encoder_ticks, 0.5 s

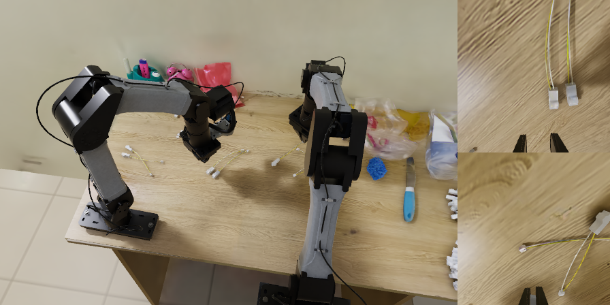R joints 5 129 110 -69 1 41, 425 -108 75, 5 0 -100, -38 -93 -2, 6. L joints -40 91 56 -52 -1 -1, 249 132 64, 7 -1 -100, -43 -90 -2, 21. Camera -244 -178 874, 53 25 -81, 43 -90 0
2103,3511,3301,1267,2059,2519,6,1588,3083,2690,1461,2037,2037,21

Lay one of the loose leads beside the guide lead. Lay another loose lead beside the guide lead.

2233,3453,3234,1296,2049,2640,1,1919,2909,2580,1448,2043,2791,28
